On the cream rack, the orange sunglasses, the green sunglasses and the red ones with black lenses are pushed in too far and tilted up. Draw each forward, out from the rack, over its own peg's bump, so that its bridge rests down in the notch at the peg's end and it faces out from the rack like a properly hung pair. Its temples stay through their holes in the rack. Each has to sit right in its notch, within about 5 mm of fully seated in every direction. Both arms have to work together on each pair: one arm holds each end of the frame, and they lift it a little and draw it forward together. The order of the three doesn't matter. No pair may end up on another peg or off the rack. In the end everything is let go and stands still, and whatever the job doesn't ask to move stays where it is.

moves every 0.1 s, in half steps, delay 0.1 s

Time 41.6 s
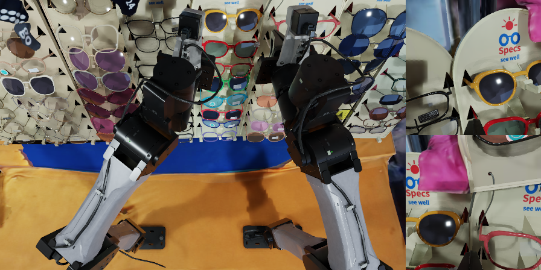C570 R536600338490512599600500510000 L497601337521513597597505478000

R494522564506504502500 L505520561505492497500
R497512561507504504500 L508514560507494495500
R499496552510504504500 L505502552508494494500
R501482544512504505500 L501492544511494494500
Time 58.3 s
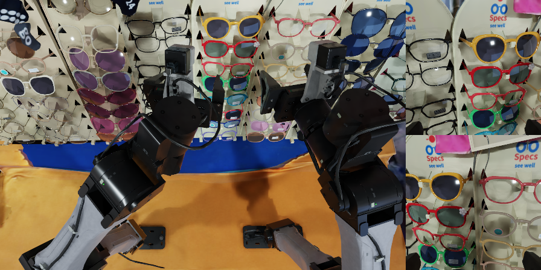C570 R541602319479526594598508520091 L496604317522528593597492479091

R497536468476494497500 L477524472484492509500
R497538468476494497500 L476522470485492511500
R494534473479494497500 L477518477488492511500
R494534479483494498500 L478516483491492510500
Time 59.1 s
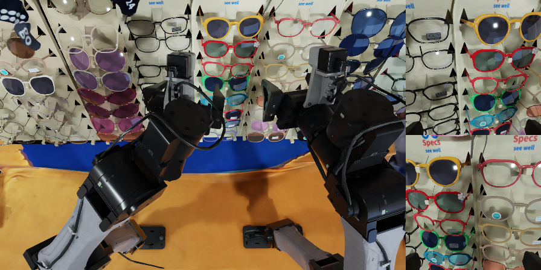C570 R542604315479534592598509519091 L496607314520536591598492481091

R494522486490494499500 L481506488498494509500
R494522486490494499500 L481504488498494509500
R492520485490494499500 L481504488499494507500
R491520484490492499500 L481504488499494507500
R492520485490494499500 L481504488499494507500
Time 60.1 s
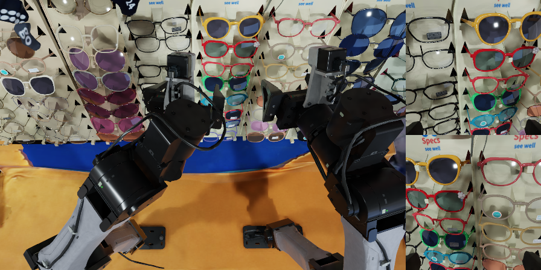C570 R542604315479535591598509519091 L496607314520536591598492481091

R491522486491494498500 L482504490499494507500
R494522486490494499500 L482504490498494506500
R494522486490494499500 L481504491498494506500
R494522486491494498500 L482504490498496506500
R491520486491494498500 L484502491498496506500
R491520486491494498500 L484502491498496506500
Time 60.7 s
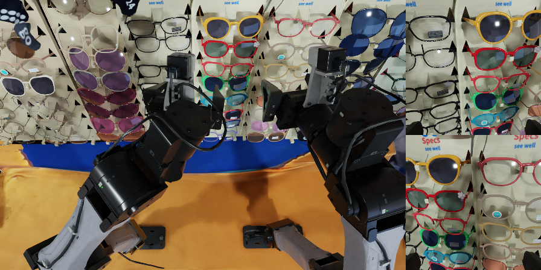C570 R542604315479535591598509519091 L496607313519537591598493482091

R494522486490494499500 L484502491499496504500
R494522486491494498500 L485502492499496504500
R494522486491494498500 L485502492499496504500
R491520486491494498500 L485502492499496504500
R494522486490494499500 L485502492499496504500
R494522486490494499500 L485502492499496504500
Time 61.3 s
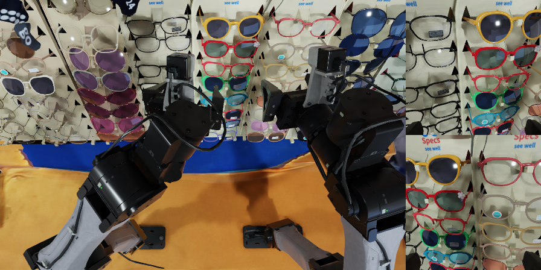C570 R542604315479535591598509519091 L495607313519537591598493482091

R494520486491494498500 L487502494
R491520486491494498500 L490500494
R491522486491494498500 L491496495
R494522486490494499500 L494496495
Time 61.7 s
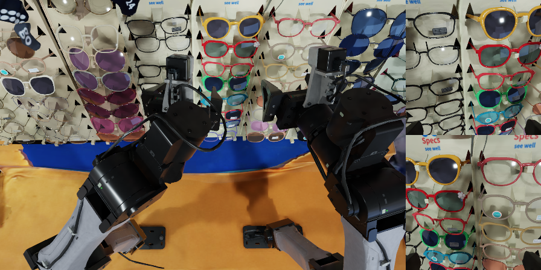C570 R542604315479535591598509519091 L494608313517538591599495484091

R494522486491494498500 L494494495
R494520486491494498500 L496494496
R491522486491494498500 L496494496
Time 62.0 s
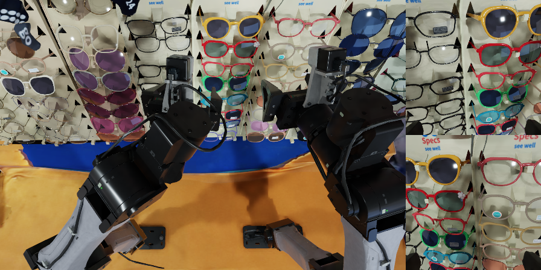C570 R542604315479535591598509519091 L494608313517538591599495484091

done
